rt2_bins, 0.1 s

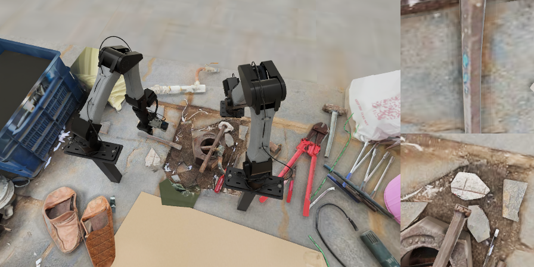R 335 -178 252, 43 8 -90, 17 -99 0, 39. L 261 195 81, -2 -21 -98, -99 15 -1, 44. Camera -349 -194 1192, 50 11 -86, 22 -98 0

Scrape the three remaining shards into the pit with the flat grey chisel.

0 128 128 128 128 128 128 145 128 128 128 128 128 128 134
